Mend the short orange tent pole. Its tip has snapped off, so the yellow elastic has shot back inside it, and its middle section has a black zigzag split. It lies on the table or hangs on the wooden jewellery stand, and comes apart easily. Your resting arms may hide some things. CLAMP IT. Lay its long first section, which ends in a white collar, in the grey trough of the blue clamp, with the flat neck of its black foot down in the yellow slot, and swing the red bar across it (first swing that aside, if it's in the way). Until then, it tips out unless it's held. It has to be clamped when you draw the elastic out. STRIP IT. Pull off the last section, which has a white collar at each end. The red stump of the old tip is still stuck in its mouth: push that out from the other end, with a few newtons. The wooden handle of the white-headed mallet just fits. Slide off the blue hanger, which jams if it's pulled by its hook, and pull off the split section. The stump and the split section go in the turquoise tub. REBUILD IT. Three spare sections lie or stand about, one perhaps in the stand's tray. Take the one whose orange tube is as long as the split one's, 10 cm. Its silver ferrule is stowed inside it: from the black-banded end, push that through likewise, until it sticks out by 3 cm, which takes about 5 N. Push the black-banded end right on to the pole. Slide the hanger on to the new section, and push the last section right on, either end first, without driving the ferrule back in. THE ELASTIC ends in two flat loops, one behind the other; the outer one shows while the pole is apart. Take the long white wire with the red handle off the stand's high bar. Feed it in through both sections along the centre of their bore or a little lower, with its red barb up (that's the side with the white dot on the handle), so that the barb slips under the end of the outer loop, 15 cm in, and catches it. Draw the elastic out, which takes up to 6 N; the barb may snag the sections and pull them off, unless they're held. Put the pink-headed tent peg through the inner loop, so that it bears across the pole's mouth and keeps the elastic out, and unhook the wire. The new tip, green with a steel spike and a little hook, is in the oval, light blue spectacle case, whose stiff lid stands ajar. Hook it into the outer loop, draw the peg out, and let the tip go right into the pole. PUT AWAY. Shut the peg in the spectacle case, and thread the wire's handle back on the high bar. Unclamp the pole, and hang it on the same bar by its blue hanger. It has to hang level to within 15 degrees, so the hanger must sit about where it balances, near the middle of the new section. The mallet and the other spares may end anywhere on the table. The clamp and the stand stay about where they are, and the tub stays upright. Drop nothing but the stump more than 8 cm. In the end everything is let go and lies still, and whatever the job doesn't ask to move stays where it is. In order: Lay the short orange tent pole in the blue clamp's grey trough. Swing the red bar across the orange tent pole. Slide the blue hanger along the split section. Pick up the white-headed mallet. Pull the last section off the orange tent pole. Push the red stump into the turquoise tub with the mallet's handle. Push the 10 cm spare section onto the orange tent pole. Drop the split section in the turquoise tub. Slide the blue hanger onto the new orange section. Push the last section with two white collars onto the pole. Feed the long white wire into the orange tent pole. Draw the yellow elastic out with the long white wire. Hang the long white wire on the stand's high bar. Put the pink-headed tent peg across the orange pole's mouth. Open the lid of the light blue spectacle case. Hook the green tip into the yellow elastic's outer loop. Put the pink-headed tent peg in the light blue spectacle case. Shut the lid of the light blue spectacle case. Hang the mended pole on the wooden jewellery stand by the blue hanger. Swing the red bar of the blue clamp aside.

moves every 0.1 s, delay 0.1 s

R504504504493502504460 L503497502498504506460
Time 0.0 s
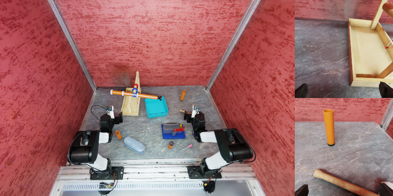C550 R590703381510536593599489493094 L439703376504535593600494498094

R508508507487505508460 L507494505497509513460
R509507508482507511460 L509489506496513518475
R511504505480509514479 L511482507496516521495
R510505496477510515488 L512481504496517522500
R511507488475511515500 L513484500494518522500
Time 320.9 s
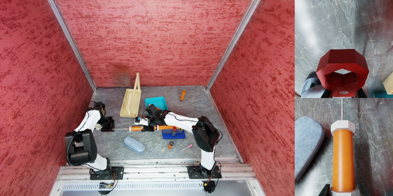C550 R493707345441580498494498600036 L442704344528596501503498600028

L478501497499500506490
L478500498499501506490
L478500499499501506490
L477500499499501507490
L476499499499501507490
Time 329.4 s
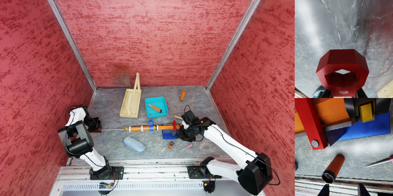C550 R556698323471596503593529478038 L419705343530595498502501600028

R527512495492527493500 L484501501500500508490
R527512494492527493500 L484501501500500508490
R527511494492528493500 L484501501500500508490
R526511493492527493500 L484501501500500508490
R526511492492527492500 L484501501500500508490
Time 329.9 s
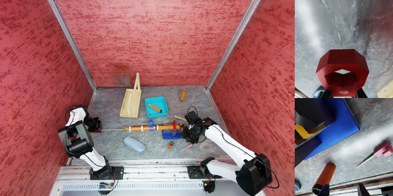C550 R563702323477597502582521447038 L419705343530595498502501600028

R526511490492527492500 L484501501500500508490
R525510490492528492500 L484501501500500508490
R520507491494520493500 L484501501500500508490
R519506491494519494500 L484501501500500508490
R518506490494517494500 L484501501500500508490
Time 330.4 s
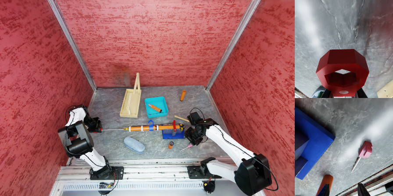C550 R569705323481598501565513425038 L419705343530595498502501600028

R519507489494517493500 L484501501500500508490
R516506490495513494500 L484501501500500508490
R515505490495512494500 L484501501500500508490
R515505490495512494500 L484501501500500508490
R516505490495512494500 L484501501500500508490
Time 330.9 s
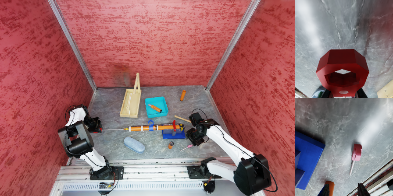C550 R572707322484599500552508415038 L419705343530595498502501600028

R516506489495513494500 L484501501500500508490
R515505489495511494500 L484501501500500508490
R512504490496507494500 L484501501500500508490
R510502491497504495500 L484501501500500508490
R509502492497503495500 L484501501500500508490
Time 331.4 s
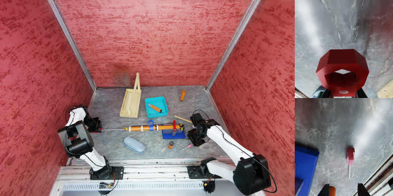C550 R574708321486599499543505410038 L419705343530595498502501600027

R509501492497502495500 L484501501500500508490
R509501492497502495500 L484501501500500508490
R507501493498501496500 L484501501500500508490
R505501495 L484501501500500508490
R503500497 L484501501500500508490
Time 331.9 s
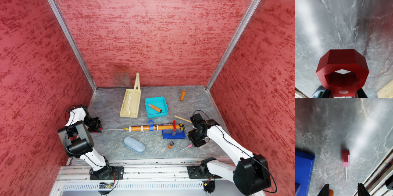C550 R576708320489599497541502409038 L419705343530595498502501600027

L484501501500500508490
L484501501500500508490
L484501501500500508490
L484501501500500508490
R497504504501498504500 L484501501500500508490
R495507507501495508500 L484501501500500508490
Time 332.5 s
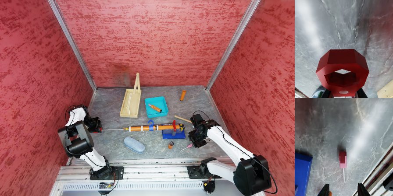C550 R577708319490599497541501409038 L419705343530595498502501600027

R492510509502493511500 L484501501500500508490
R488511512503490513500 L484501501500500508490
R490516511502492513500 L484501501500500508490
R494520510500495513500 L484501501500500508490
R497521507499499509500 L484501501500500508490
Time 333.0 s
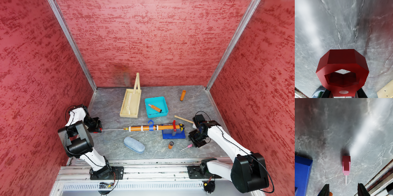C550 R577713320480598494543504410038 L419705343530595498502501600027

R497520506500500506500 L484501501500500508490
R495512507502499504500 L484501501500500508490
R494511507502499503500 L484501501500500508490
R494510506502499502500 L484501501500500508490
R494510504 L484501501500500508490
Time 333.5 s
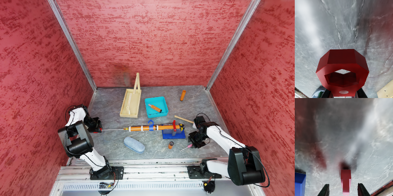C550 R577719321477597493542503409038 L419705343530595498502501600027

R494509501 L484501501500500508490
R494507500500499502500 L484501501500500508490
R494507498498499502500 L484501502500500508490
R494507497498499502500 L484501501500500508490
R494507496498498502500 L484501501500500508490
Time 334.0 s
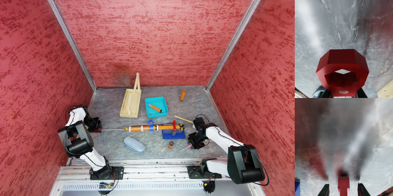C550 R577722320478597492542502409038 L419705343530595498502501600027

R494505497499498502500 L484501501500500508490
R494503500 L484501501500500508490
R494502501 L484501501500500508490
R495502502 L484501501500500508490
R495502501499499502462 L484501501500500508490
